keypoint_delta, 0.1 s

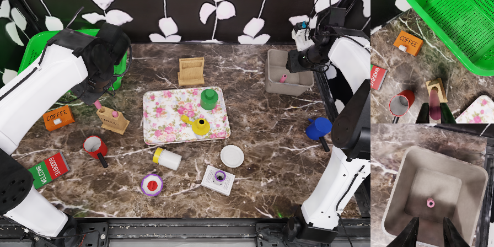R 378 597 528, 1 88 48, 99 -8 12, 31. L -260 524 367, -46 84 29, 56 2 83, 15. Camera 719, 1 89 45, 100 -1 0

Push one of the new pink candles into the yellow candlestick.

R500500500496500500504500500 L499490495493497495510499519
